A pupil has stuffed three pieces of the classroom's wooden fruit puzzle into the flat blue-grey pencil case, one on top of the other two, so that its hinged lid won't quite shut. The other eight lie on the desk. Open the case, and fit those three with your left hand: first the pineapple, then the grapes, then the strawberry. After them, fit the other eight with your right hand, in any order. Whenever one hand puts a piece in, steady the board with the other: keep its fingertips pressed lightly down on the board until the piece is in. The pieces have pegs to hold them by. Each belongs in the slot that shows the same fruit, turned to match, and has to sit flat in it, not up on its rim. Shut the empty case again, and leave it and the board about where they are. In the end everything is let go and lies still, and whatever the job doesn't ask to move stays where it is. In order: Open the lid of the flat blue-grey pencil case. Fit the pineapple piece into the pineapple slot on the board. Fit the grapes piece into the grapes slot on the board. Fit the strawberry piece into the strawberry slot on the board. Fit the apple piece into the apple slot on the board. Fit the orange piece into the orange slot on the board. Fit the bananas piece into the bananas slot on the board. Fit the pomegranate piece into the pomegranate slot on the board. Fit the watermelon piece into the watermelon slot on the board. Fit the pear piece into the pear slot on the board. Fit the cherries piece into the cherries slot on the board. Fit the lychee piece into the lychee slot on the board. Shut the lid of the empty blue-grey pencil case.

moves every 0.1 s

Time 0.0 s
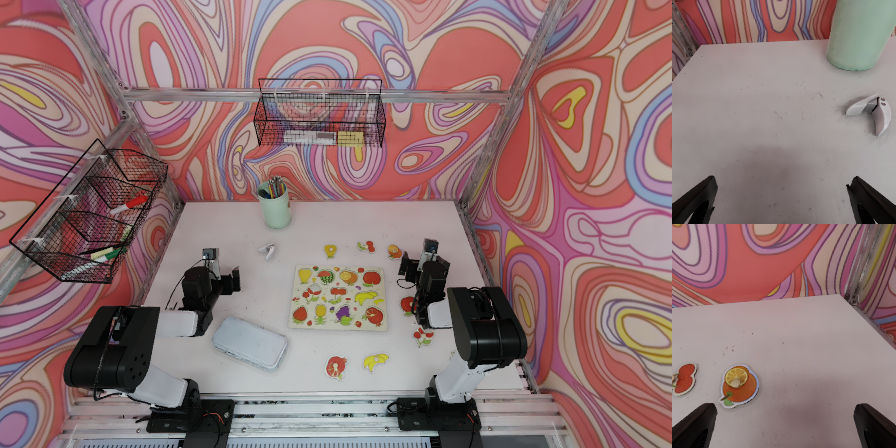C551 R574705384511526596599504488097 L413715375499545589599510496096

R498506496494499501460 L501497495496501500460
R496512491488497502460 L502493490492501500460
R493513487482496505460 L510489484488505502460
R490510487479495507460 L518483484486509504478
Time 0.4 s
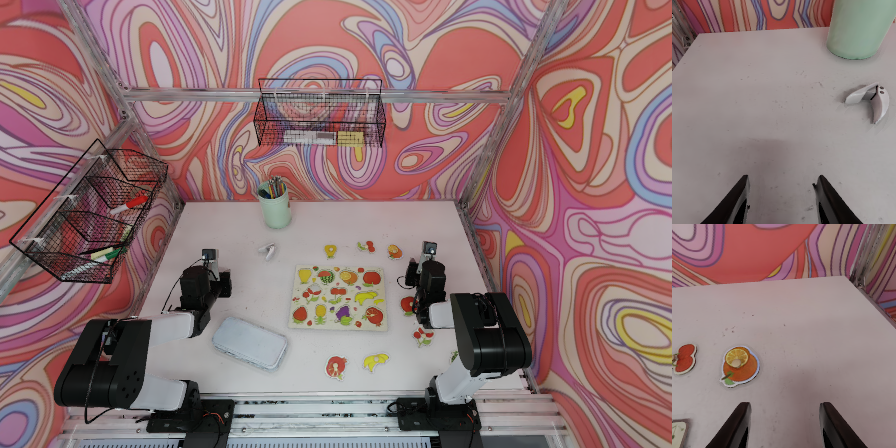C551 R573709381508537592599504489039 L414714371500552585599510494043

R487506487477495509460 L530489478482517511486
R485507486475495511471 L542498470477524517500
R483510481472496511487 L553504455476530525500
R481511478471497511500 L558502445478532531500
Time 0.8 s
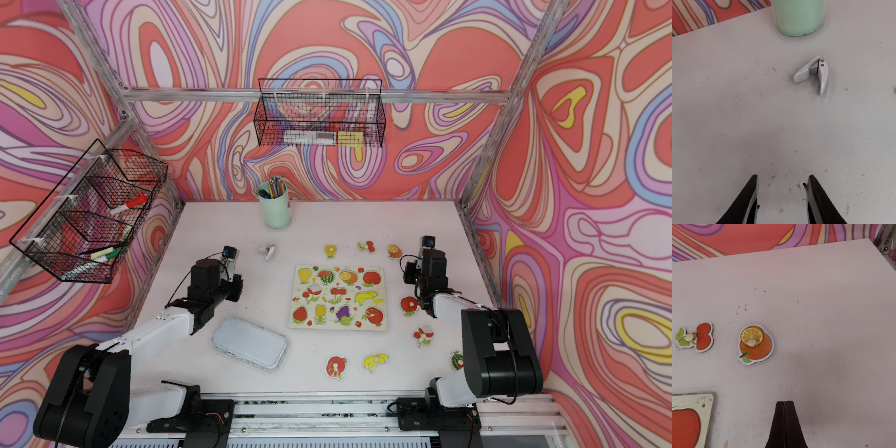C551 R569709378501556583599511492000 L429711363512567574592521466035

R478511473469498511500 L554499434484534536500
R474510470468499511500 L544496428490535538500
R467507465467499511500 L525496425496533539500
R463504462466500511500 L511496425500532540500
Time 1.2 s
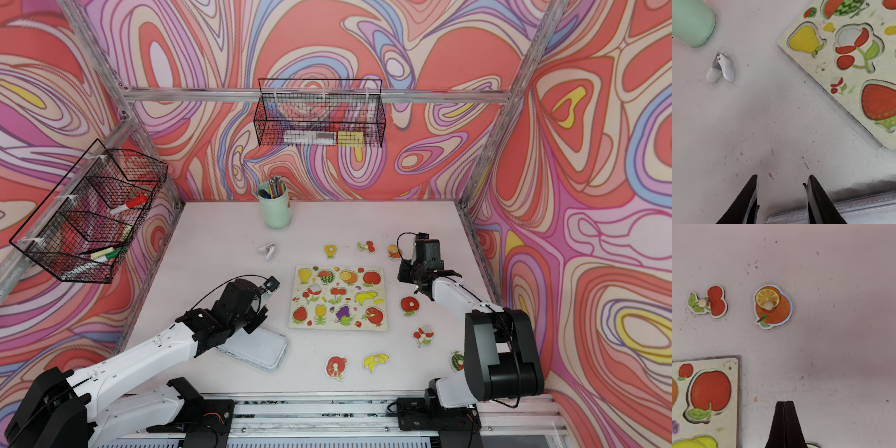C551 R562710373493576564598518490000 L449708341518577561558542431035

R462503459463501511500 L496498428505530539500
R463504458460503511500 L485503429508530539500
R467505466461505510500 L477505436512529537500
R470504473464506509500 L475503444515530535500
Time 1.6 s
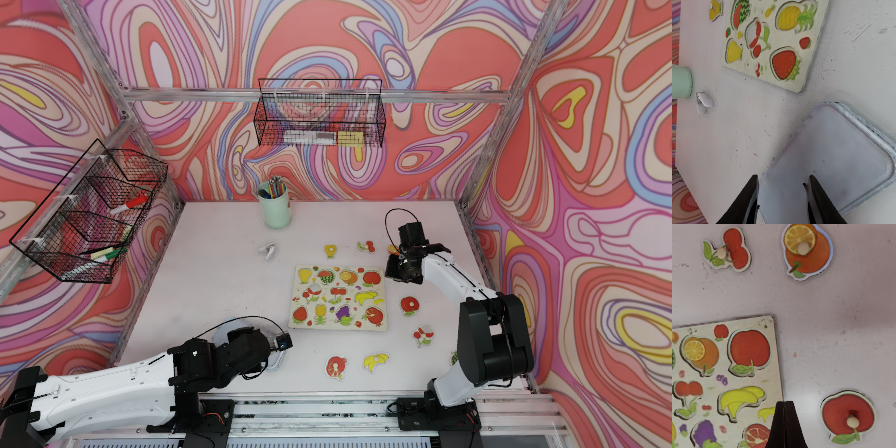C551 R550709367485591538596524482000 L454708318519577560509560420035

R475511478465507507500 L480505455517527526500
R479518479465508506500 L485506462517525518500
R485520481471507504500 L486513475514517511500
R489518483477506503500 L488517486511509506500
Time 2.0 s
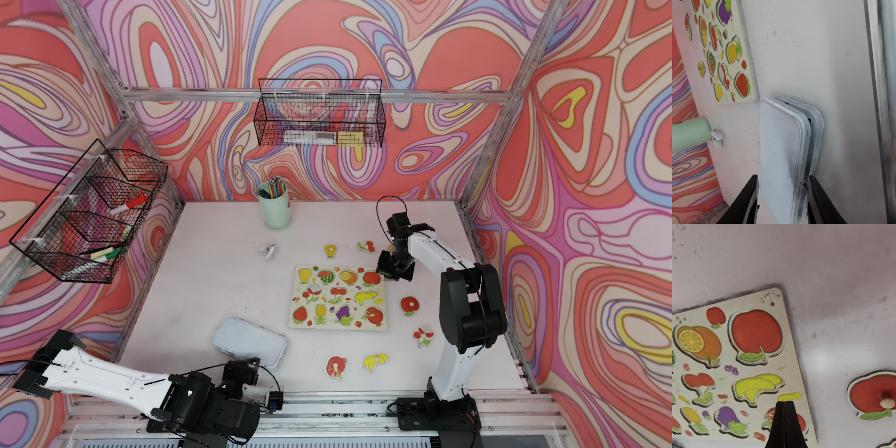C551 R545715366481597512593522469000 L454711303527574561471567432035

R492508485485503502500 L487516499508501503500
R494500490491502501500 L489512505506498502500
R495497493495501501500 L494503506505497499500
R496498494496500501500 L498498505504498497500
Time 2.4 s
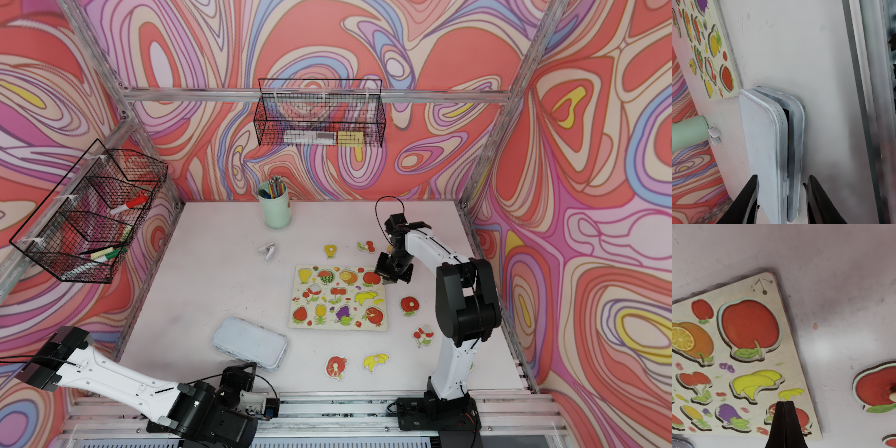C551 R544717364481598507592521465000 L451716302524573564468568434035

R496499494496500500500 L499496505504498497500
R496499494496499500500 L499496504504499498500
R497499495497499500500 L498496504504499499500
R498500497 L498496504504499499500
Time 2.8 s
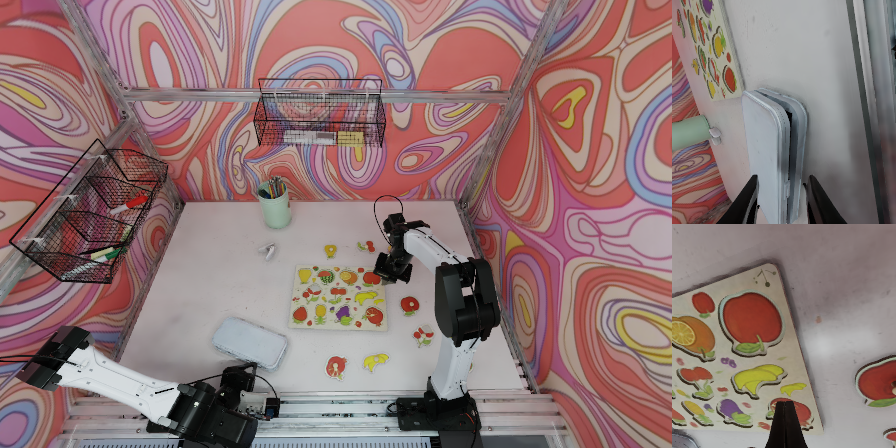C551 R543716363480598504592520465000 L451716302525572564470569434035

R500501498 L497496504503499499500
L497498504
L498499502
L498499501
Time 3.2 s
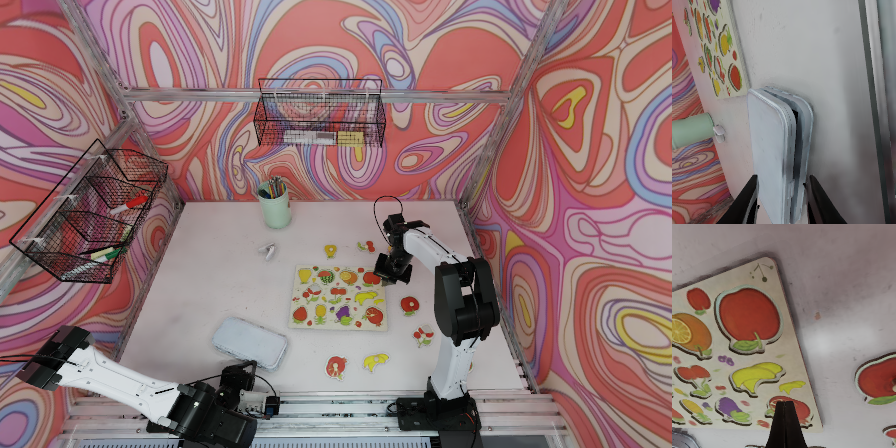C551 R543717362480598503592519465000 L451715303525570566471571436035

hold
hold
hold
hold
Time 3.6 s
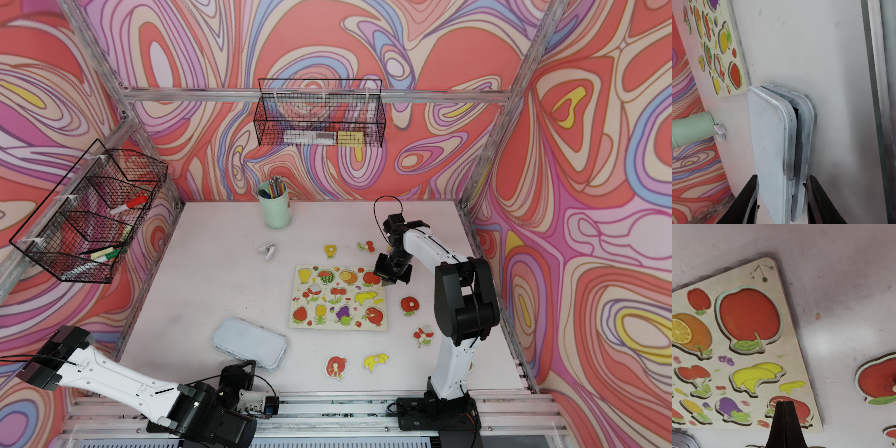C551 R543717363480598503592520465000 L450715304525570567470571436035

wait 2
R498500503 L500503503499499500500
R497501505499500500500 L498506506
R495508507 L497511510
R494516507 L496516511499500501500
R495520503 L500516510
